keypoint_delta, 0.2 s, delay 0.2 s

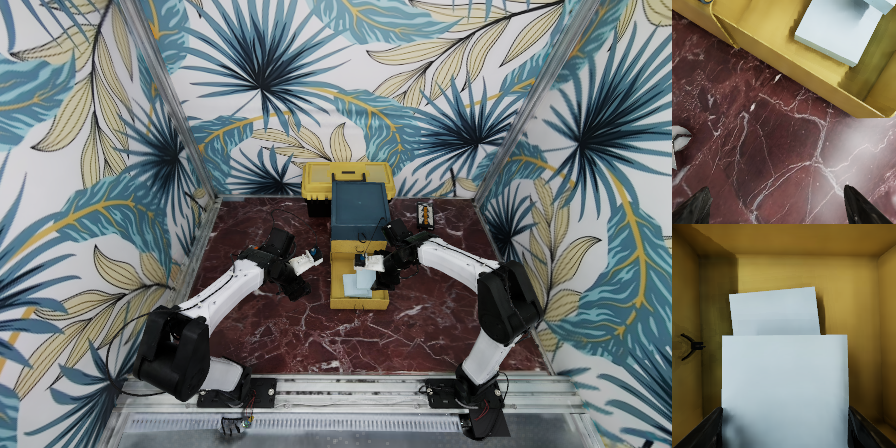R 140 800 444, -43 90 8, 3 -8 100, 74. L -87 770 412, 38 88 27, 52 3 -85, 82. Camera 877, 2 77 64, 100 -2 0

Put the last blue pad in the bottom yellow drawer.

R494528504495495511492501474 L500500500498500504503500496
